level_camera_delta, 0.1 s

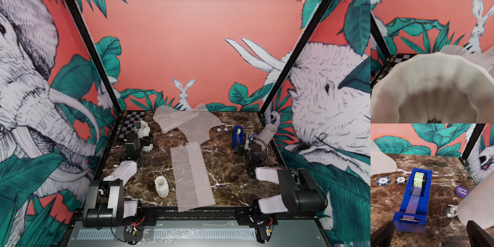R 392 785 510, 19 36 91, 98 -14 -15, 97. L -230 707 532, -1 28 96, 100 -1 1, 88. Camera 882, 2 76 65, 100 -2 0

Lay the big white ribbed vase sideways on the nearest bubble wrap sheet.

R500500500 L501476498502500500459
